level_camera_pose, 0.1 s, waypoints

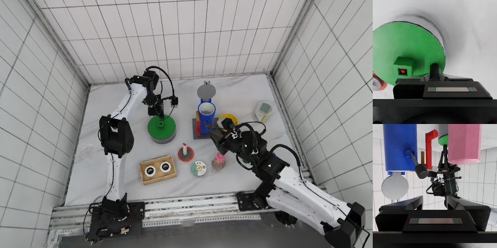R 95 690 367, -67 26 70, -72 0 -69, 41. L -142 832 546, 27 96 2, -9 0 100, 18. Camera 933, -2 86 50, 100 2 0
R524672342433526570428500431041 L465708387527596502491500600018

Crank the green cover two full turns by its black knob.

R524672342432526569429500430042 L451708381527596502493500600014
